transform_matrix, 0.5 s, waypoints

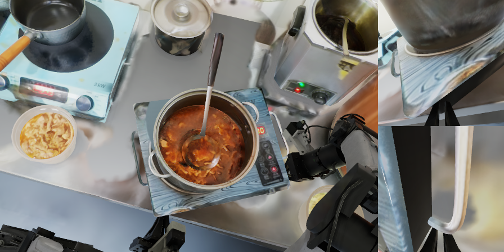R 321 -303 36, -9 33 -94, 39 -86 -33, 10. L 135 -17 36, 97 0 -24, -8 -94 -32, 9. Camera 11 6 872, 41 -4 -91, 21 -97 13
right matrix: 0.918 0.386 -0.088 0.321 0.392 -0.860 0.326 -0.303 0.050 -0.334 -0.941 0.036; gripper: 0.010
left matrix: 0.221 -0.080 0.972 0.135 -0.329 -0.944 -0.003 -0.017 0.918 -0.319 -0.235 0.036; gripper: 0.009

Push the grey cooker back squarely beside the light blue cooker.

right matrix: 0.913 0.385 -0.138 0.307 0.407 -0.825 0.392 -0.276 0.037 -0.414 -0.909 0.046
left matrix: 0.171 -0.025 0.985 0.157 -0.368 -0.929 0.041 -0.003 0.914 -0.370 -0.168 0.053
